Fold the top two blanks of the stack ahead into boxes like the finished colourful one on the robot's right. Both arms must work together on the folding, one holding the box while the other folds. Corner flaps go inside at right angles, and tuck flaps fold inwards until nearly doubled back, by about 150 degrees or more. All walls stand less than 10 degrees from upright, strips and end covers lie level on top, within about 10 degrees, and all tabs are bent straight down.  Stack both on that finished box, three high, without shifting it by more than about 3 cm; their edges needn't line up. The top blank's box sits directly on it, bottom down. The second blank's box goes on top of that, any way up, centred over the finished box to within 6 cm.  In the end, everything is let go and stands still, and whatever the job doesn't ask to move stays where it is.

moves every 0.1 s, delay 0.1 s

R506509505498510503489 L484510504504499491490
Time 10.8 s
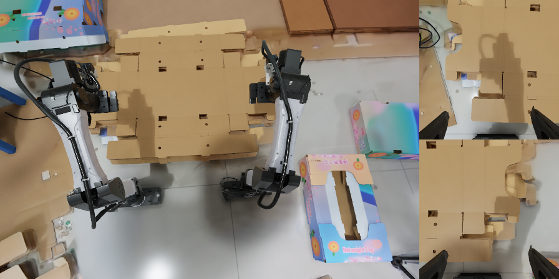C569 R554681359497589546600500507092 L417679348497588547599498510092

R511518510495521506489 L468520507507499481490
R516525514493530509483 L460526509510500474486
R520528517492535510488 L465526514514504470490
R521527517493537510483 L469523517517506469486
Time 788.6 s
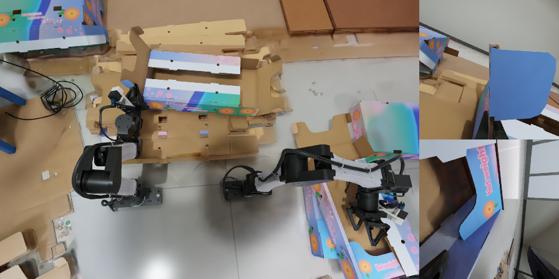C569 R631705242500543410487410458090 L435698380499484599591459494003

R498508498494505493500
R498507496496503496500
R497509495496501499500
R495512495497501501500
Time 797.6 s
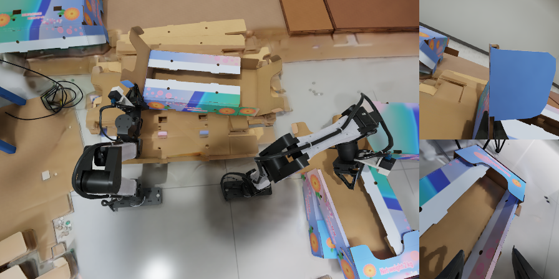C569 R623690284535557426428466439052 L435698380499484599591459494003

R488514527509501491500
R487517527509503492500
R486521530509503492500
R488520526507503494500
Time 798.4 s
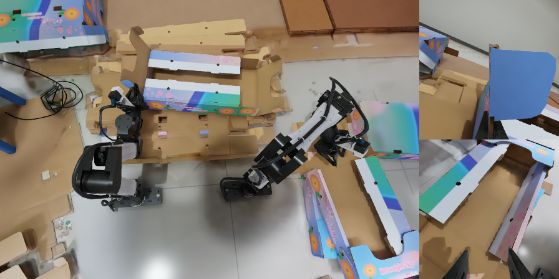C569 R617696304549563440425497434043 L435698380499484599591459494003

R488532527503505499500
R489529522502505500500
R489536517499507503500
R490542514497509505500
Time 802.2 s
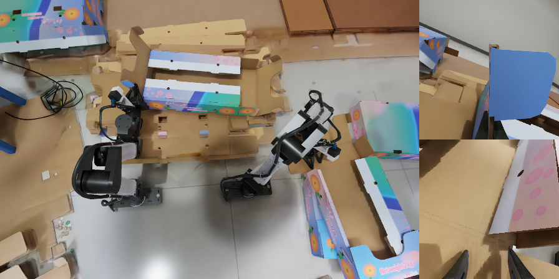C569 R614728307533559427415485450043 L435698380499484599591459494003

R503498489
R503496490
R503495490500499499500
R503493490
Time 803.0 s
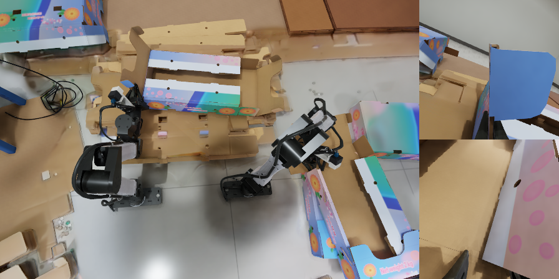C569 R616730300532557424413487453043 L435698380499484599591459494003

R505494493502501493500
R505493492502502493500
R506493492502502493500
R506492495504501491495
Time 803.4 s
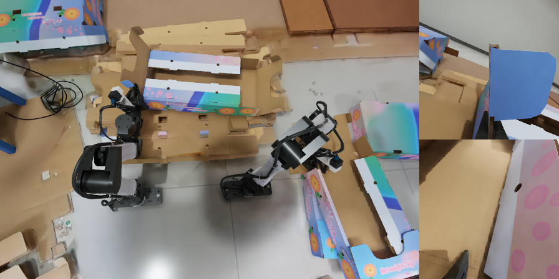C569 R617731298533556424411492455043 L435698380499484599591459494003

R505490498504500488495
R505488499504500486500
R506488499504500485500
R506487500504500485500
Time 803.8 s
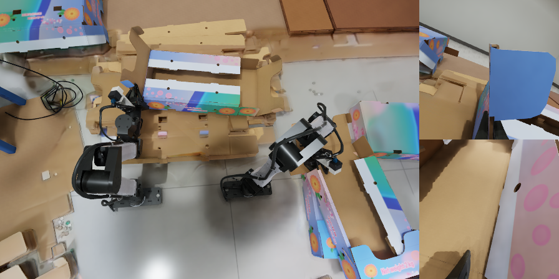C569 R619730297539556427410504456038 L435698380499484599591459494003

R505487500504500485500
R504488500504500485500
R504488501504500485500
R503488501505500485500
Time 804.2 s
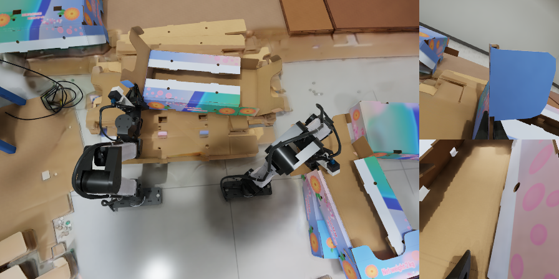C569 R621728297547552429412520457038 L435698380499484599591459494003

R503488500506500485500
R502488500506500484495
R501488500505500485495
R500490500503500490500
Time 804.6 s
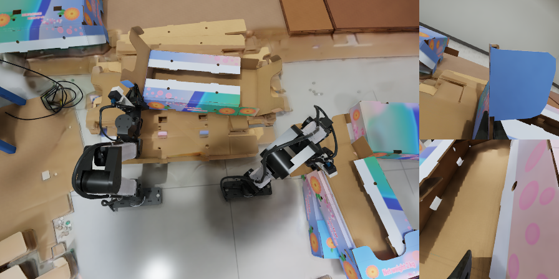C569 R623727297554549431416536459035 L435698380499484599591459494003

R499491500502500494500
R499493501501500496500
R500493502501499497500
R500493502501499497500
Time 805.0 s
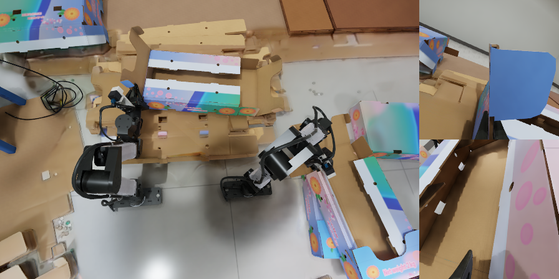C569 R623726297556547431418541461033 L435698380499484599591459494003

R500493502
R500494502
R500496502
R500498501
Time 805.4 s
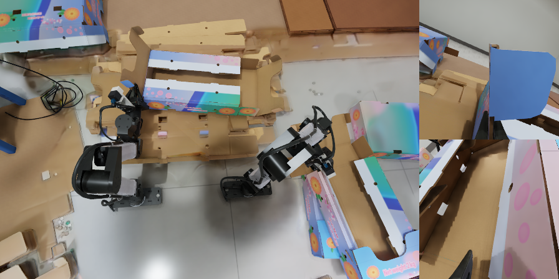C569 R623725297557546432419543461033 L435698380499484599591459494003

hold
hold
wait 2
R501498500502500496500
R502497500504500491500
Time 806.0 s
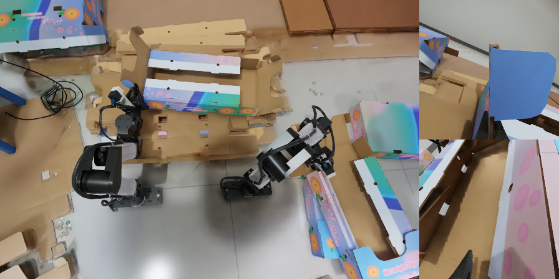C569 R623724297558546433419544461033 L435698380499484599591459494003

R502495500505500489500
R501495499504500488500
R501495499503500488500
R501496498503501489500
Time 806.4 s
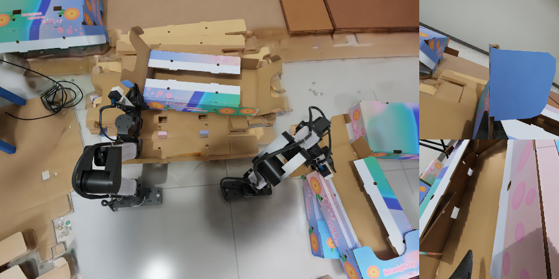C569 R624723298565541436427559465033 L435698380499484599591459494003

R501496498503501489500
R502496498503501489500
R501495498504500489495
R500494497504500489495
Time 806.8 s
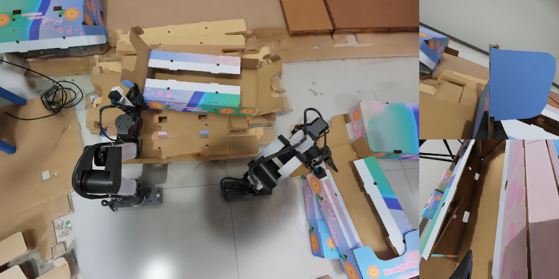C569 R625721298570535438438573470032 L435698380499484599591459494003

R499494497504500489500
R499494497503500489500
R499495498503500490500
R498495498503500491500
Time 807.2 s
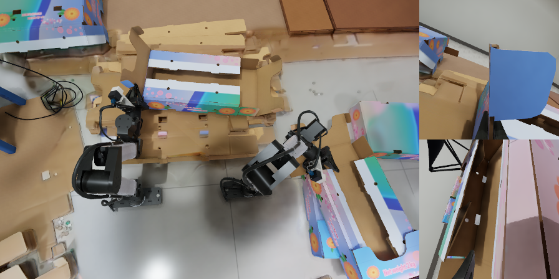C569 R626718298576527440452585478029 L435698380499484599591459494003

R499496498503500490500
R499496498504500490500
R499497498502500491500
R499497499502500491500
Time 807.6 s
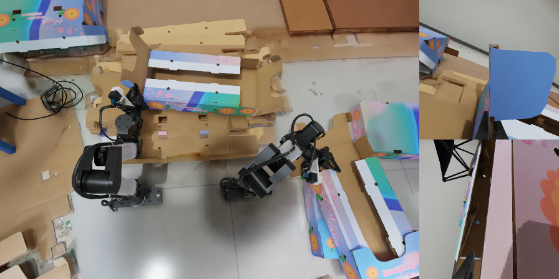C569 R626716297579519442468594487029 L435698380499484599591459494003

R499497499501500492495
R499498499501500493495
R500499500500501494500
R500501500500501494500
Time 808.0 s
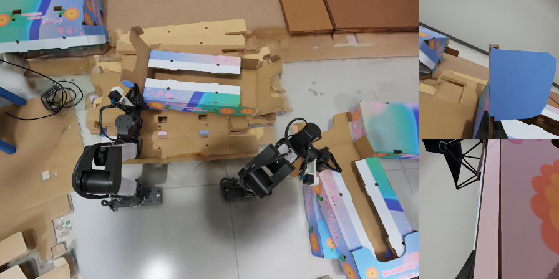C569 R626712297581510442486599497025 L435698380499484599591459494003

R500503501499500495500
R500504501498500496500
R501504501497500496500
R501504502496499497500
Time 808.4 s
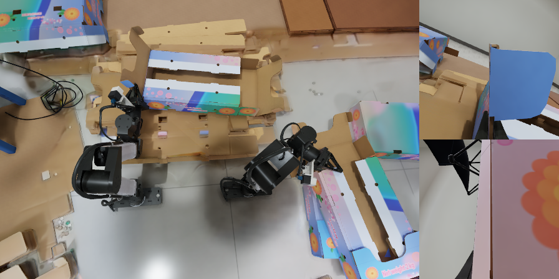C569 R625709296580501440504600506025 L435698380499484599591459494003

R502507503492499503500
R503508504490498506500
R504507504492498506476
R504507504493497506476
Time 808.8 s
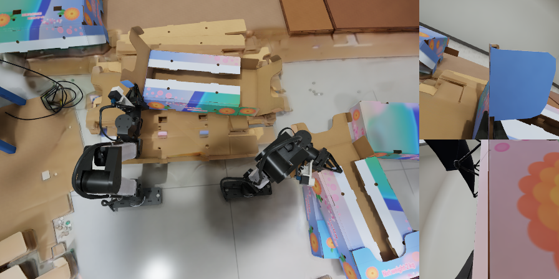C569 R624708296579497439509599506016 L435698380499484599591459494003

R504506505495497505493
R504505503496498504494
R504503502496498503494
R503502502497498502494
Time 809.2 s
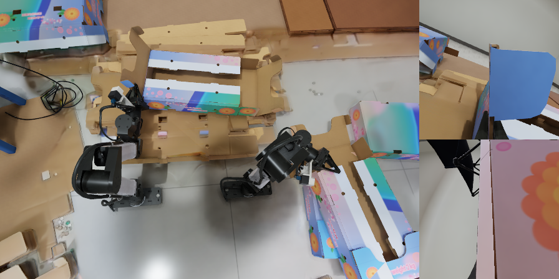C569 R624709296580498439506600504007 L435698380499484599591459494003

R503502503497498502494
R502501503498498501494
R502500503
R502500502
